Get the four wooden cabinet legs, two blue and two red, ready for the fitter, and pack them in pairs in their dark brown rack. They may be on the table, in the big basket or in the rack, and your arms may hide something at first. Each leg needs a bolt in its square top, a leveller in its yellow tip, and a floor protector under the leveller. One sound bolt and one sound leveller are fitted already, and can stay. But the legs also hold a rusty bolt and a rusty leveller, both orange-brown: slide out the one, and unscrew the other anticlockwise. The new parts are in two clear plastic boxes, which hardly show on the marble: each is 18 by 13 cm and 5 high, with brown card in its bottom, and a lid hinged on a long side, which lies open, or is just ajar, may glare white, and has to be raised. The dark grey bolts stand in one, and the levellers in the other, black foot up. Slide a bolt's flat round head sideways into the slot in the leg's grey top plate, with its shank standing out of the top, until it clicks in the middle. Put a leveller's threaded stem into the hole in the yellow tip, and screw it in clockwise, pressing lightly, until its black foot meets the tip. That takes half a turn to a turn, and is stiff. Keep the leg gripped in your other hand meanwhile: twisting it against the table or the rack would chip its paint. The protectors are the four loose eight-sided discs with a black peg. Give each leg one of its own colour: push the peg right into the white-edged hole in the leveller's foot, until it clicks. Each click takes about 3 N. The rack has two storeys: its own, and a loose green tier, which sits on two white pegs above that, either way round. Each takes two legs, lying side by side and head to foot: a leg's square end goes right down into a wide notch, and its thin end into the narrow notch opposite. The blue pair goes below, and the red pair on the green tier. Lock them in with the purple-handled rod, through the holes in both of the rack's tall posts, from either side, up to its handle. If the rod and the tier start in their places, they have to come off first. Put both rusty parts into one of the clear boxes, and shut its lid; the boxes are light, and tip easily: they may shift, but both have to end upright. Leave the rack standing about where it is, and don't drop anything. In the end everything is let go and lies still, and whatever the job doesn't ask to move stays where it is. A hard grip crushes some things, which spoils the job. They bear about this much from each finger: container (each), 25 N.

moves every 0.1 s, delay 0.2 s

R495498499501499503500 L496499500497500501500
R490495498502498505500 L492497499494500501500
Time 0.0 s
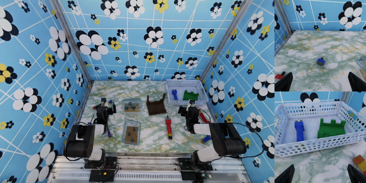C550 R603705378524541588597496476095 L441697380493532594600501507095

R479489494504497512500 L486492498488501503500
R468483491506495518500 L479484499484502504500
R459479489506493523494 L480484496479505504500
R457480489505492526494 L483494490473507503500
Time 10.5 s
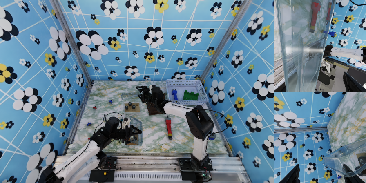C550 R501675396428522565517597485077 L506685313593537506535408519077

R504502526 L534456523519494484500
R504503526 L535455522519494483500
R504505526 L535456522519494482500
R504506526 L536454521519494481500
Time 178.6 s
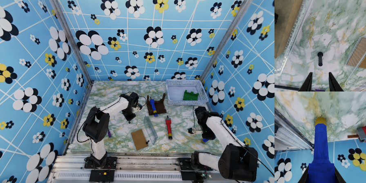C550 R624699317556582484526501597036 L485709353500600499557499418026

R499493500 L500506500
R499484501500500501490 L499513499
R498475503501500502490 L499521498500499500500
R495473509502501506490 L498526497
R491475512501502511490 L499526499
R487484517501503517490 L500523501
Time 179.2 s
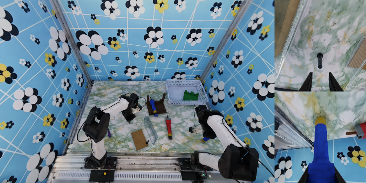C550 R624694319555582486526499597036 L485713352500600498557498418026

R483490522501504521490 L501519502
R479497525502504525490 L501515503
R477500527503504527490 L501512502
R475503528505503528490 L501508501
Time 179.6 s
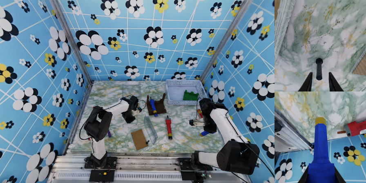C550 R621689327540590485532501595036 L485718351500600498557498418026

R474503529506503528490 L500506500
R473504530508503529490 L499505499
R474505532510503529490 L499505499
R474506533511503529490 L499505498
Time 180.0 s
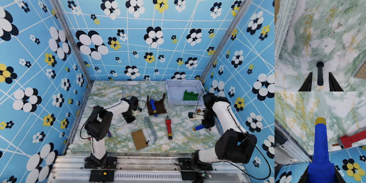C550 R616691335516598486538507592036 L485719352501600499557499418026

R475506535513502528490 L499505498
R475506537515502528490 L499503499499499501474
R476507538517502528490 L500502500500499500474
R477507538518502528490 L500500500500499500491
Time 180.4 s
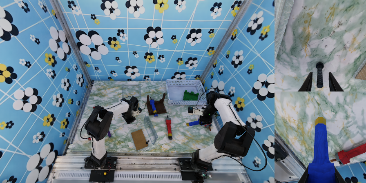C550 R612695342491599492542511590036 L485720352500600499557499418010

R477509538519502528490 L500500500500499500492
R477512535519501528490 L500500500500499500492
R477514533519501528490 L500500500500500500492
R478515532520501527490
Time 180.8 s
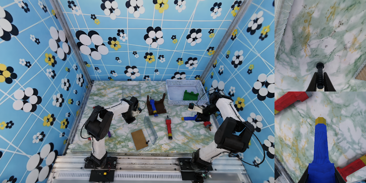C550 R608699350469595506545510589036 L485721352500600499558499418009

R480515532522502527490
R482516530523502526490
R484517529524502526490
R486517526524502524490
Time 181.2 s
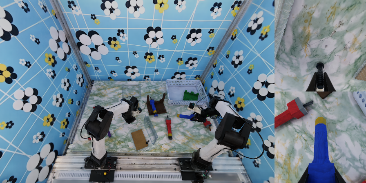C550 R604707355449584518547510587036 L485721352500600499558499418009

R488516523524502521490
R491506520521501516490
R493503519518500511490
R495501517515499508490
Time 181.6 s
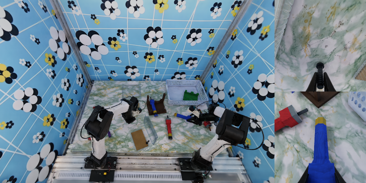C550 R602717358436571530550509586036 L485721352500600499558499418009

R494503512512499507490
R494503508510499507490
R494501507509499507490
R495501507508499506490
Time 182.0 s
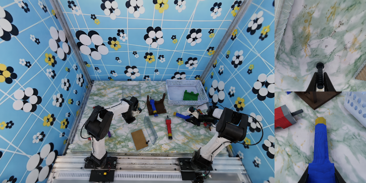C550 R601720360435567535550504586036 L485721352500600499558499418009

R496503505507499505490
R496504504506499504490
R496505503505499503490
R497505502504499502490
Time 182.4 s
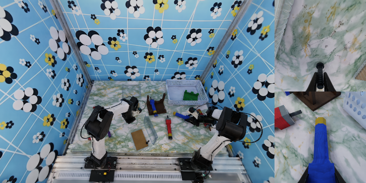C550 R601721361433564537550503586036 L485721352500600499558499418009

R497504501504499502490
R498504501503499501490
R498503500
R498503500
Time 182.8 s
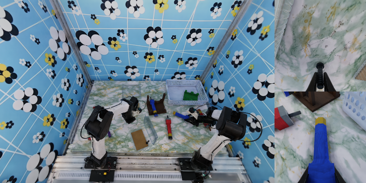C550 R601722362432563538550502586036 L485721352500600499558499418009

R498503500
R498503500
R498503500
R498502499
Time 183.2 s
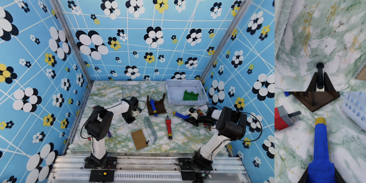C550 R601722362432562539550501587036 L485721352500600499558499418009

R499502499
R499502499
R499502499
R499502499
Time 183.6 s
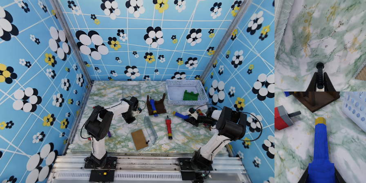C550 R601722362432561540550500587036 L485721352500600499558499418009

R500502499
R500502499
R500502499499500500517
R500502499499500500517
R500502499499500500516
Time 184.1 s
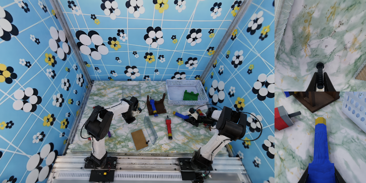C550 R601722362431561540550500587036 L485721352500600499558499418009

R500497501
R500494502
R500495502
R502490501
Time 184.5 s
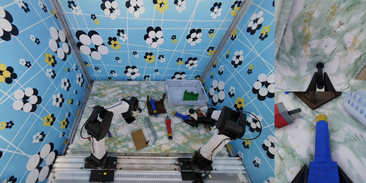C550 R600724361431562538550502587052 L485721352500600499558499418009

R504486499
R507475497
R511464496501500499500
R513458498500501498500 L500498500
R510458497498501497500 L500495500
R503464496494500496500 L500489500
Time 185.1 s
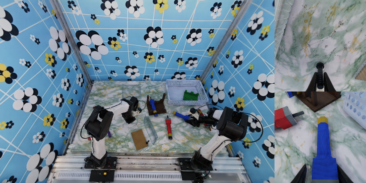C550 R603718360432562539550501586052 L485721352500600499558499418009

R499468495491499494500 L500483500
R495472498488499491495 L500481500
R491474501486499488495 L501480502
R487479503485499486495 L501482502
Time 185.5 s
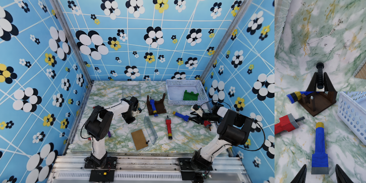C550 R605709361436568535550503587050 L484720351499600497558498418009

R487484504484499483500 L501484502
R487491505485500481500 L502485503
R487495507486501479500 L502485504503500498492
R487502507489503478500 L503485505503500498492
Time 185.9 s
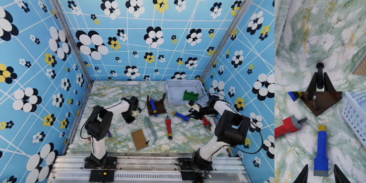C550 R599704363446581521545507589046 L484719351499600496558497418009

R490506509491504478500 L502487504503500498492
R496506508494505482500 L501490503
R501506510498506485500 L500495501
R503507512500506488500
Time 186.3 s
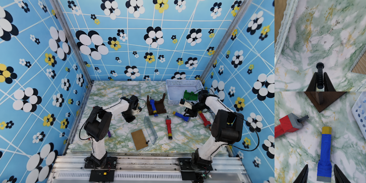C550 R593707364463592510544508589046 L485715352500600499558499418009

R501508511501505489500
R499509510501504491500
R498510508500503492500
R499512506500503493500
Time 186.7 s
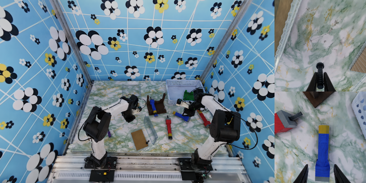C550 R593708366474596511547503588046 L485715352500600499558499418009

R499513505500503494500
R500511504500503495500
R500507504500503497500
R500504504500502498500
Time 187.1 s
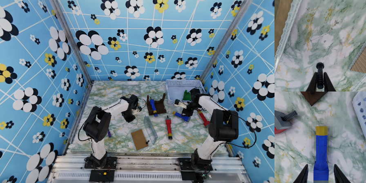C550 R592711367480597510548501587046 L485715352500600499558499418009

R499503503
R499503503
R498502503
R499502503
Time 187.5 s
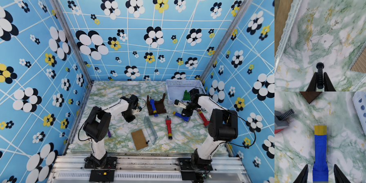C550 R593712367481598510549500587046 L485715352500600499558499418009

R499501502
hold
hold
hold
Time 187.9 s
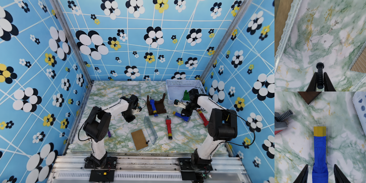C550 R593712368482598511550500587046 L485715352500600499558499418009

hold
R500502500
R499505500
R498513500
R497519498
R497517498
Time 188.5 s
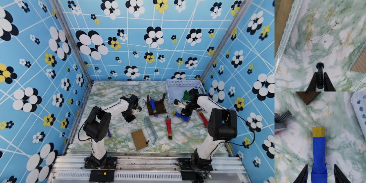C550 R592713368482598511550499587046 L485715352500600499558499418009

R498514500
R499511503
R499511502
R499510500
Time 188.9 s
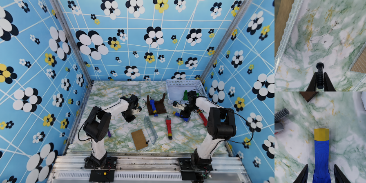C550 R591718367482598510550500587046 L485715352500600499558499418009

R499510500
R499509501
R499510500
R499509500
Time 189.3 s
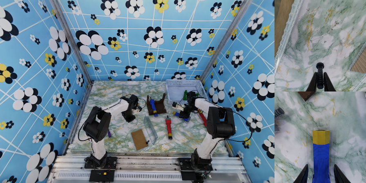C550 R591721368482598511550500587046 L485715352500600499558499418009

R500507499
R500504500
R500503499
R500502499
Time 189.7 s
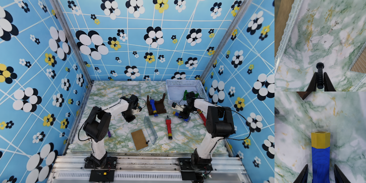C550 R591723368482598511550500587046 L485715352500600499558499418009

R500502498
R500502498
R500502498
R500502498500500500460
R500501499500500500460
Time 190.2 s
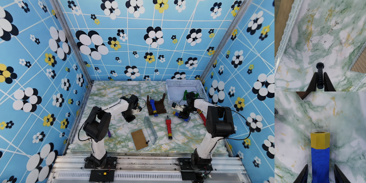C550 R591723368482598511550500587046 L485715352500600499558499418009

R500500500500500500476
R500500500500500500476
R500500500500500500476
hold
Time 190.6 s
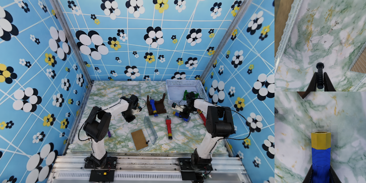C550 R591723368482598511550500587026 L485715352500600499558499418009

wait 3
R500496500
R500492500
R498481500500501501490
R496469500499503501490
R489457501499508504490
R483446504500513506490
R485452504501512505490
R480453502499516508490
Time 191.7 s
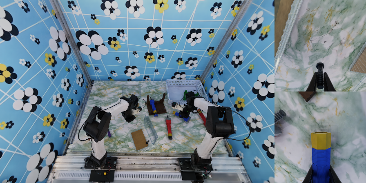C550 R589718367481598508555504584026 L485715352500600499558499418009

R475454500497519509490
R470452500495523511490
R468449501496525512490
R468450501495526513490
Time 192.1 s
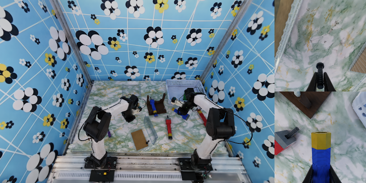C550 R583709368478597507567510574026 L485715352500600499558499418009

R470452499494527513490
R469454499492527513490 L500497500
R469456499492527512490 L500494500501499500492
R469458499491527512490 L501484500503499501492
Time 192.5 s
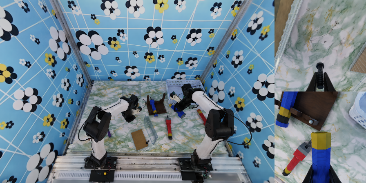C550 R573698369470595506583523551026 L485715352500600499558499418009

R470462498490526512490 L500476498504498501492
R473467498489525511490 L502463497506497501492
R475472498489523511490 L504452496509497500492
R479478499491519509490 L504451496509496499492
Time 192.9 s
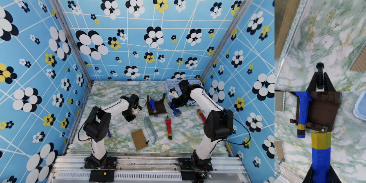C550 R565690369464593505590533528026 L486710353499600502558502418009

R480481499491517508490 L506451495510496499492
R481481500492516508490 L506453494510496499492
R480480502492516508490 L508452493511496499492
R484482502495512507490 L505462494509496499492
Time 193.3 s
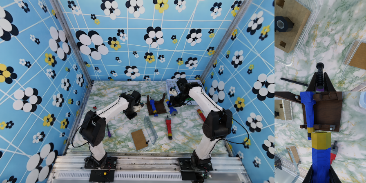C550 R561687368461592503592539511026 L489698353501599511558509419009

R484483502494512507490 L507461494511496498492
R484484501493513507490 L511461494512496497492
R481483502493514508490 L516455493514496496492
R485484502495511507490 L512462496512496496492
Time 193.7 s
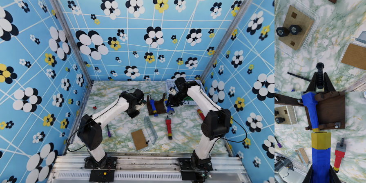C550 R557686368458591501591542496026 L493688351501598520559515421009

R484484502495511507490 L514463497513495494492
R484484502494513507490 L517465496514495494492
R481485502493514507490 L522462495515495492492
R479486502491515507490 L530459494517495489492
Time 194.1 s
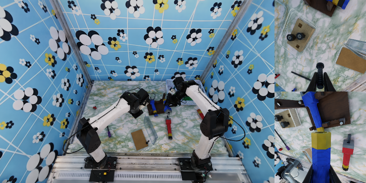C550 R553685368455589499588544482026 L499679350504595530560522423009

R479487503490516508490 L531459497518494487492
R481488503491515507490 L527464500517494487492
R482489502490516507490 L531468500517493485492
R481490503490516507490 L535470501517493482492
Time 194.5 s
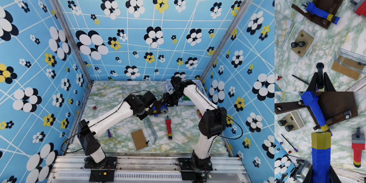C550 R549685367452588496582544464026 L510671347511590542561527426009

R482490504492514507490 L533472501516493482492
R482493504492514507490 L536477501515493480492
R482495505492515507490 L538483501515492479492
R483497504493514507490 L535488501513492481492
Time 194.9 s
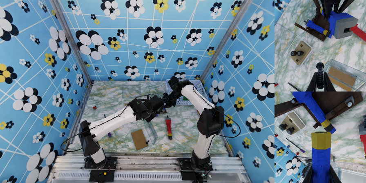C550 R545686366450586493575540447026 L521667345520583553566529430009

R486499503494511506490 L532495501511492482492
R490499502495508505490 L527499504510492483492
R492496503497505505490 L522506505508493486492
R493495503498504505490 L520507504507494488492
